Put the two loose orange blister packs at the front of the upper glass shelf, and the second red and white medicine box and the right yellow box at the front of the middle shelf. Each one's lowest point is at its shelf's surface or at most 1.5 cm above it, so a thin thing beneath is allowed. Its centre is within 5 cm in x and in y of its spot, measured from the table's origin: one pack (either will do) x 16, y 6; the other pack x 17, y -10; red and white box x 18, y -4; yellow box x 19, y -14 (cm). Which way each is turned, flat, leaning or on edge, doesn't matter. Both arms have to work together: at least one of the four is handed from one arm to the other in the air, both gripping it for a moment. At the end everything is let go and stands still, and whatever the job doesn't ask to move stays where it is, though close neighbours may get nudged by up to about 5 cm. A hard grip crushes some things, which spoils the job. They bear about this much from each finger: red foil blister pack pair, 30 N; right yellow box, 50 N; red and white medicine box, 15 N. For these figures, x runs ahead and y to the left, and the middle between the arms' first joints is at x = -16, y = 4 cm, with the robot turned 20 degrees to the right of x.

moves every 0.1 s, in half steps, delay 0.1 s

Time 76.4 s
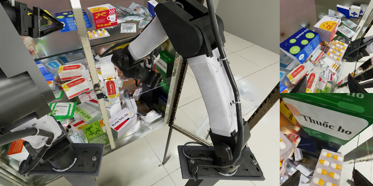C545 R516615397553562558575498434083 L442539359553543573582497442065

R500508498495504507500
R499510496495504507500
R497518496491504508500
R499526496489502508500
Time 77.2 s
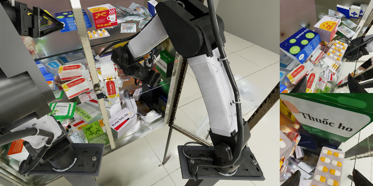C545 R515616396551566555574499433083 L442539359553543573582497442065

R504530497492500501495
R505528495492500501495
R507528495492500499494
R507528495492500499494
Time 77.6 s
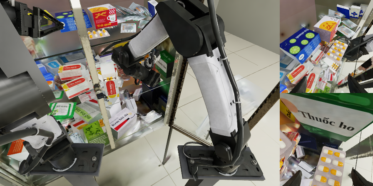C545 R515616397550567555574501433078 L442539359553543573582497442065

R507526495491500497494
R507524493493500497494
R505520493495500497494
R503514495496500499494
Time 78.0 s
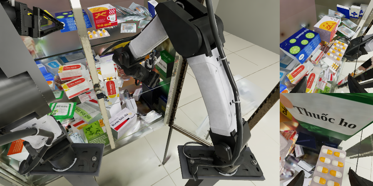C545 R515618396550569553574499432067 L442539359553543573582497442065

R503508495498500498494
R504506497498500498494
R504502497500500498494
R502502498500500498494
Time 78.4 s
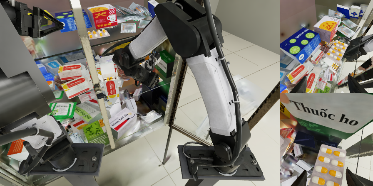C545 R515619396550569553574499432060 L442539359553543573582497442065

R502502498500500498494
R502502498500500498494
R502502498500500498494
R502502498500500498495
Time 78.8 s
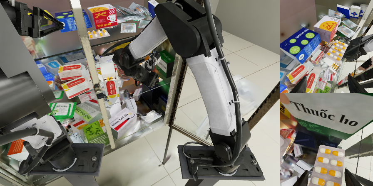C545 R516619396550569553574499432056 L442539359553543573582497442065

R502502498498500498495
R497494492500494498507
R494484489500490498500
R491476483500486498500
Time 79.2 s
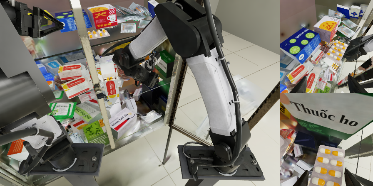C545 R516619396550568554574499433056 L442539359553543573582497442065

R491468479500484498500
R487470484500486500500
R485470492500490502500
R486470498503494506500
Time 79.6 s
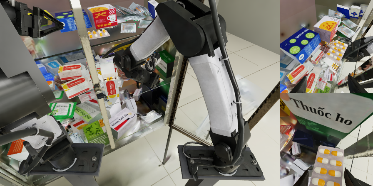C545 R516619394549568555577495436055 L442539359553543573582497442065

R486470498503496506500
R486470498505496507500
R486470500505496507500
R488472500505496505500
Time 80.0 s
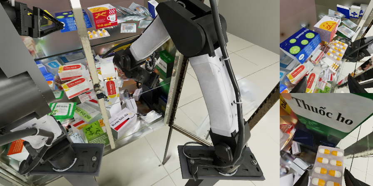C545 R516618393548568555578495437055 L442539359553543573582497442065

R490480504505498505500
R494492503
hold
hold
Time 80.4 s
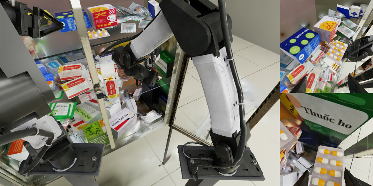C545 R514615394546568557579498438055 L442539359553543573582497442065

hold
R506484477504492497500
R513470453505484495500
R518456434505480493500
R520452434505482491500
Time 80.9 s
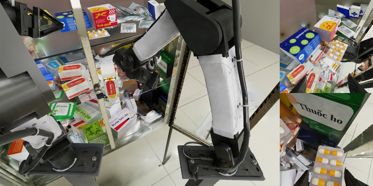C545 R516612387542567561583499444055 L442539359553543573582497442065

R523462444504486489500
R528464445504488487500
R533462442502488486500
R535456442501488484500
